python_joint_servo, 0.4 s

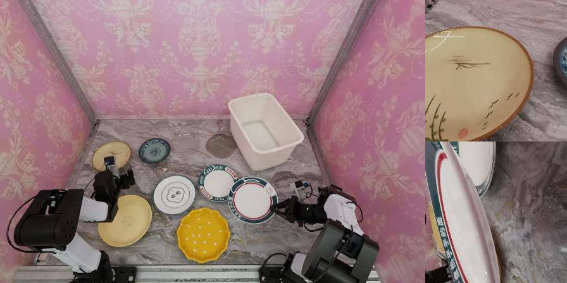R joints -33 75 39 -66 -56 -19, 201 -268 112, 33 76 -56, -17 -53 -83, 6. L joints 1 95 20 52 -9 -2, 384 343 67, 90 18 -39, 18 -98 -4, 93. Camera -109 -46 883, 62 0 -78, 0 -100 0
right.servo_j([-0.568, 1.315, 0.676, -1.149, -0.973, -0.331])
right.gripper.move(0.006)
left.servo_j([0.025, 1.656, 0.345, 0.914, -0.149, -0.029])
left.gripper.move(0.093)

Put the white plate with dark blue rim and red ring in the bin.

right.servo_j([-0.555, 1.281, 0.714, -1.185, -1.073, -0.253])
right.gripper.move(0.000)
